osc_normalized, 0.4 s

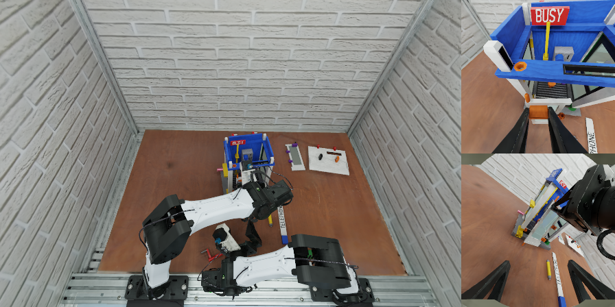R 167 35 126, 98 -5 -17, 6 -80 60, 88. L 307 22 184, 80 25 -54, 27 -96 -5, 26. Camera -121 68 897, 62 0 -78, 1 -100 1

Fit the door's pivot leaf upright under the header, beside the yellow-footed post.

[0.000, 0.003, -0.002, -0.003, -0.011, 0.007, -1.00, 0.000, 0.000, 0.000, 0.000, 0.000, 0.000, 0.73]
